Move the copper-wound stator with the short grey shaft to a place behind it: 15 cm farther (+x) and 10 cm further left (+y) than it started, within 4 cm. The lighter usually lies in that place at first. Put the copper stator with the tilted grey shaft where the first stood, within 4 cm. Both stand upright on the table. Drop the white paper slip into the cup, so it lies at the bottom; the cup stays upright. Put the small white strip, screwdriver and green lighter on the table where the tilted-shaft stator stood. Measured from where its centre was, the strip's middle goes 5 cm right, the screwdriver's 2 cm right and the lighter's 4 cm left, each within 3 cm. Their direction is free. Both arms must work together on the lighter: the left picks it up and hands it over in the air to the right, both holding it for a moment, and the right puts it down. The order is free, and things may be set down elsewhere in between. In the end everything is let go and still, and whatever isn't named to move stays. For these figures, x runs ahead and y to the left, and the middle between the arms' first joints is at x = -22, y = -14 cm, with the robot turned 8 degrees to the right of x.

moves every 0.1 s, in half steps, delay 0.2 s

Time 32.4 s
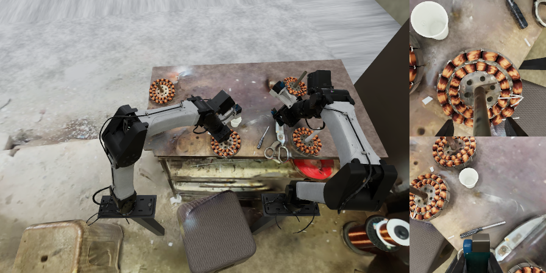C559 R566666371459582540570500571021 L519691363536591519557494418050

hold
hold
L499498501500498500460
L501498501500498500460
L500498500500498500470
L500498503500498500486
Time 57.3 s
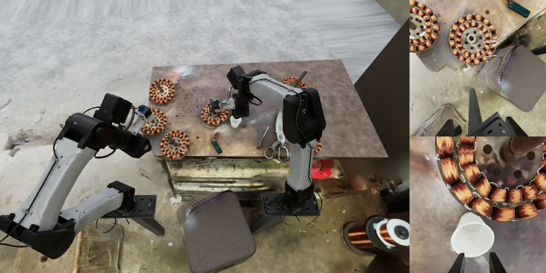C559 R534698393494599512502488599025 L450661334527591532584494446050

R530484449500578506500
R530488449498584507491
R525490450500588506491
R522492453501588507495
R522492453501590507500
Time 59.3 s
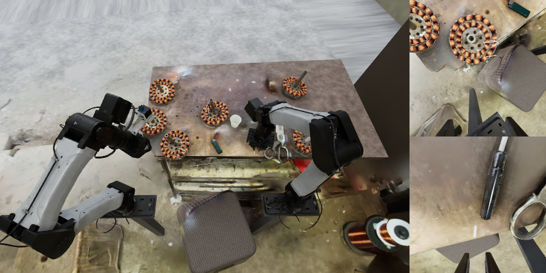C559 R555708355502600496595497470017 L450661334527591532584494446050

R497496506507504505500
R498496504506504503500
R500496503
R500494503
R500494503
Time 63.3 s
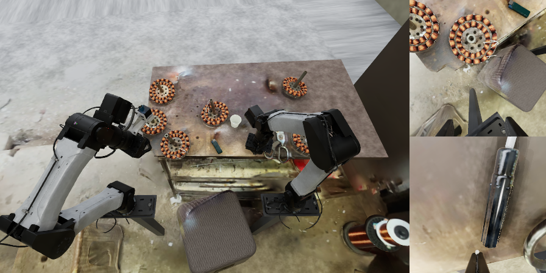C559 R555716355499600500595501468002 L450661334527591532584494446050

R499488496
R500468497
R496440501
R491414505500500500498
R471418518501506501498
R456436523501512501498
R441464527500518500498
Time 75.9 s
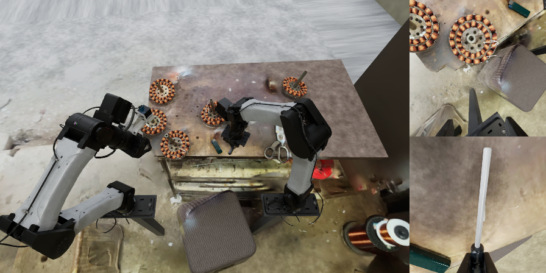C559 R531710360501600497587497451014 L450661334527591532584494446050

R489510499
R490506498
R489504499
R490506498
R490508498
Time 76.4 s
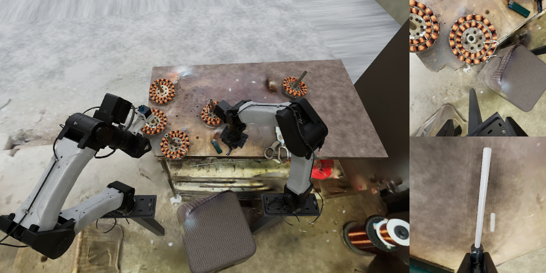C559 R530714361501600498587498451014 L450661334527591532584494446050

R492504497
R492496497
R492494497
R492494497
R492494497
R493494495
R492494497
R492494497
R492494497
R492494497
R492494497
R492494497
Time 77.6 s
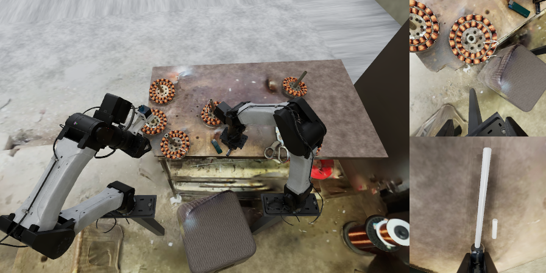C559 R530716361501600498587498450014 L450661334527591532584494446050

R493494498
R494494497
R494496497
R499496499
R500496500
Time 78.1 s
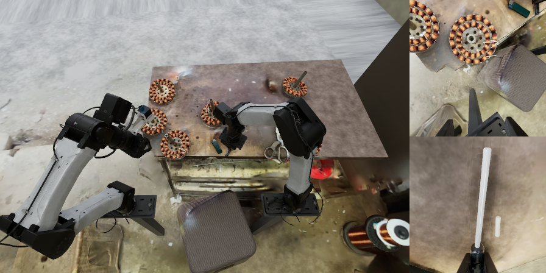C559 R529716360500600499586499450014 L450661334527591532584494446050

R500496500
R500496500
R500496500
R500496500
R500496500
R501496501
R501496501
R501496501
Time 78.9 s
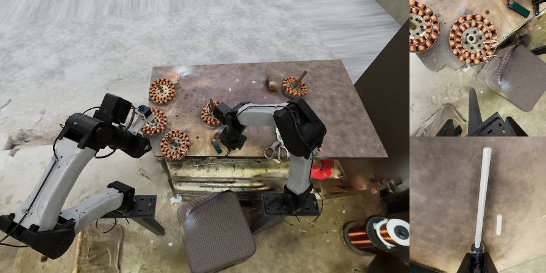C559 R528716360499600498586500450014 L450661334527591532584494446050

R501496501501500499514
R501496501501500499513
R501498501501500499511
hold
hold
hold
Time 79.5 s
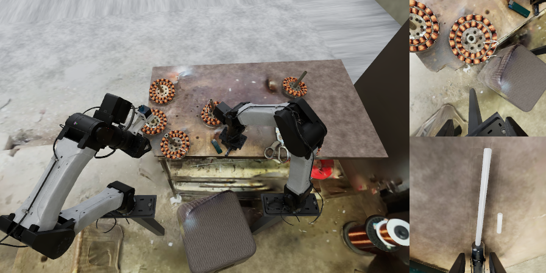C559 R528715360499600499586500450025 L450661334527591532584494446050

R503480500
R503460500
R503420503
R498390507
R517376507504488499500
R540380502504478496500
R567408496503464492500
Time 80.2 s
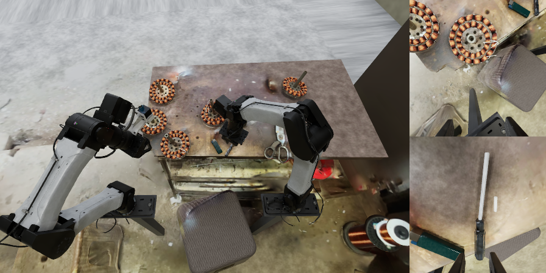C559 R527700362497600502587504450025 L450661334527591532584494446050

R579430501503456492500
R583452506506450492534
R579464510507444493534
R577474508507442493518
R576478510507440493500
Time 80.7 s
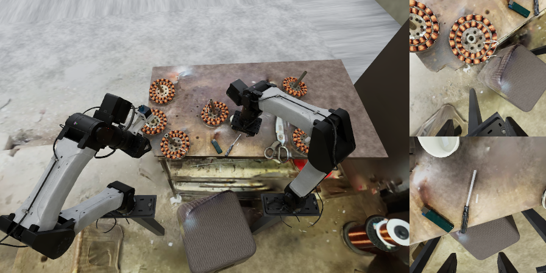C559 R540684362497600507596505471058 L450661334527591532584494446050

R574480511509440495500
R570478512512438495500
R566478511510440496500
R559480512510444496500
R543488509506452497500
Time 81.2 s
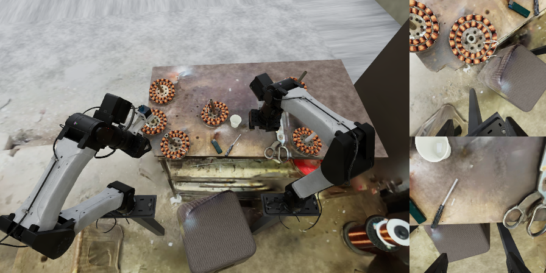C559 R553679363497599513600503499059 L450661334527591532584494446050

R534494507504458499500
R525496507503462500500
R522496507503468503500
R517494507503472503500
R512496505503478503500
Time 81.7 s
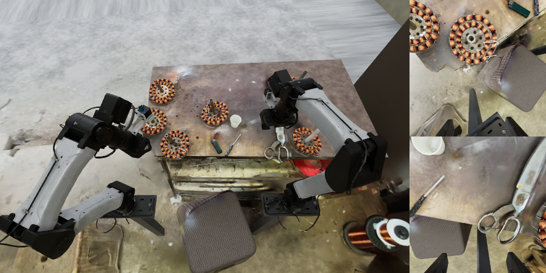C559 R564675364496598517597499525059 L450661334527591532584494446050

R510496505501480504500
R511496506501482504500
R511496506503482506500
R507496507503484506500
R500496508503488506500
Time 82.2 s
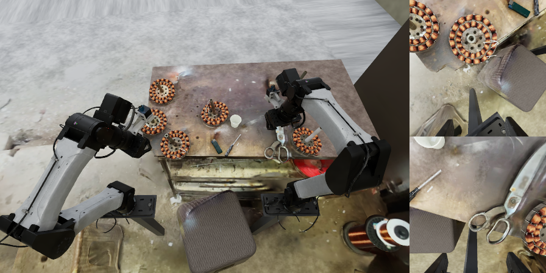C559 R568674364495598517594498534059 L450661334527591532584494446050

R495500507503492506500
R494500508501494507500
R494500508501496507500
R494502508500498506500
R495502507
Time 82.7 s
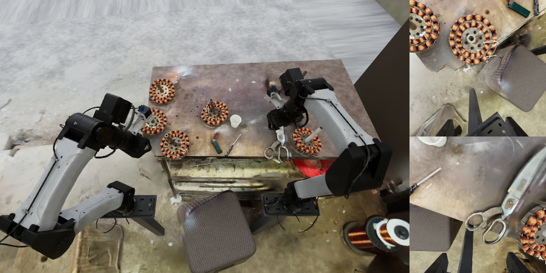C559 R568674364494598518592499539059 L450661334527591532584494446050

R497502508
R497502508
R498502507
R498502507
R500500506
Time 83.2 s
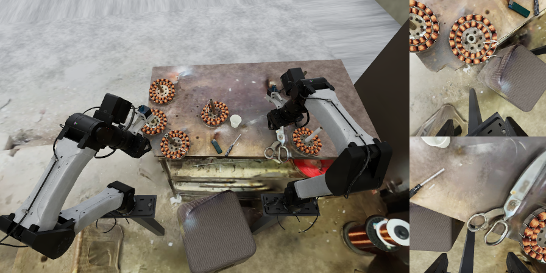C559 R568674365492598518592501539059 L450661334527591532584494446050

hold
hold
R500496503
R500496503
hold
hold
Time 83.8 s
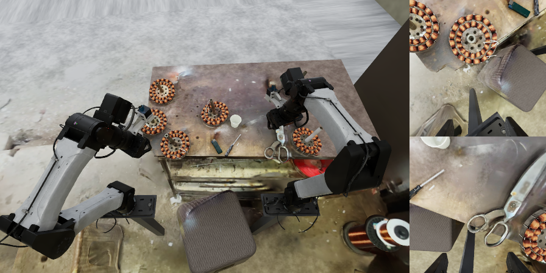C559 R568674365492598517592501539059 L450661334527591532584494446050

hold
hold
hold
hold
hold
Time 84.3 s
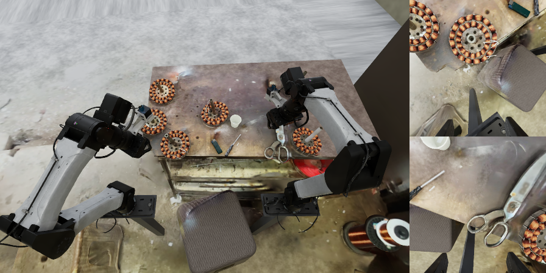C559 R568674365492598518592501539059 L450661334527591532584494446050

hold
hold
hold
hold
hold
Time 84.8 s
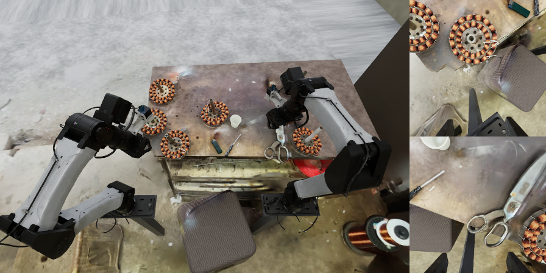C559 R568674365492598518592501539059 L450661334527591532584494446050

hold
hold
hold
hold
hold
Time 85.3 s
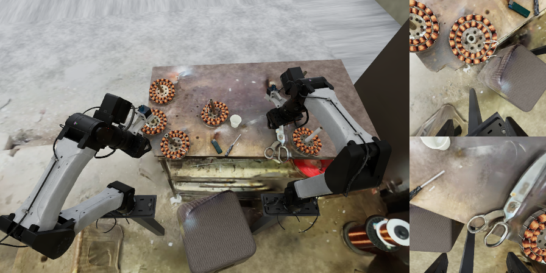C559 R568674365492598518592501539059 L450661334527591532584494446050

done
